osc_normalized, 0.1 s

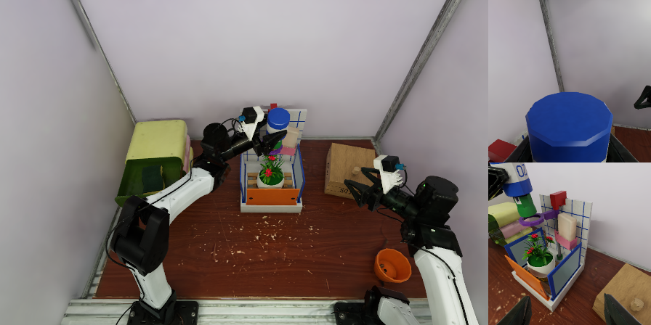R 300 -252 306, 79 57 -22, 58 -81 -1, 68. L 415 -27 399, 40 -89 21, -89 -43 -15, 60. Camera -117 54 883, 63 2 -78, 1 -100 -1

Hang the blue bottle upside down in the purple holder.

[0.000, 0.000, 0.000, 0.000, 0.000, 0.000, -0.53, 0.006, -0.001, -0.018, 0.005, 0.004, -0.001, -0.09]
